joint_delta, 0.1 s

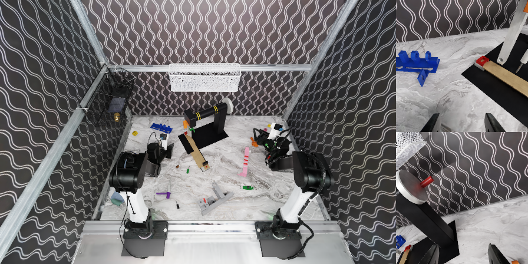R joints -6 107 40 63 -24 29, 480 -282 162, 95 32 -6, 24 -82 -51, 50. L joints -3 107 34 52 14 4, 443 241 78, 89 -28 -36, -29 -96 2, 45. Camera -125 62 900, 63 0 -78, 0 -100 0

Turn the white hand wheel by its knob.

R510557589527460611493 L513530555534610492483
